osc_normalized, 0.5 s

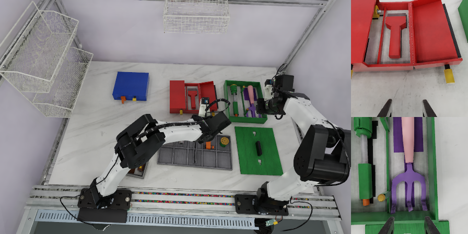R 397 -347 102, 45 -3 -89, -4 -100 1, 34. L 357 -75 66, 76 2 -65, 1 -100 -1, 32. Camera -110 45 853, 51 0 -86, 3 -100 2

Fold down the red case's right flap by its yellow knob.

[-0.344, 0.014, -0.038, -0.014, 0.009, 0.013, 0.27, 0.122, -0.340, -0.053, -0.047, -0.029, -0.017, 0.33]
